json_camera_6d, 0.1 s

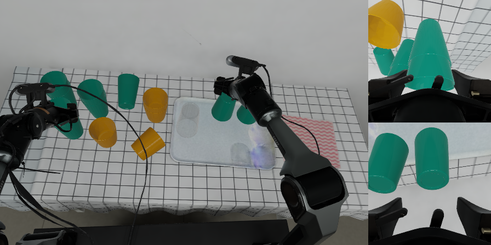R 164 -108 817, 4 -13 99, -98 -22 1, 83. L -366 -33 734, -12 -19 97, -99 8 -10, 80. Camera 838, 8 -45 -89
{"right": {"position": [0.164, -0.108, 0.817], "rotation": [-0.216, 0.967, 0.136, -0.975, -0.220, 0.011], "gripper": 0.083}, "left": {"position": [-0.366, -0.033, 0.734], "rotation": [0.062, 0.978, 0.200, -0.991, 0.084, -0.104], "gripper": 0.080}}

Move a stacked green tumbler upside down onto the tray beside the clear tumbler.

{"right": {"position": [0.164, -0.108, 0.817], "rotation": [-0.216, 0.967, 0.136, -0.975, -0.220, 0.011], "gripper": 0.083}, "left": {"position": [-0.368, -0.040, 0.732], "rotation": [0.053, 0.972, 0.228, -0.991, 0.080, -0.111], "gripper": 0.039}}
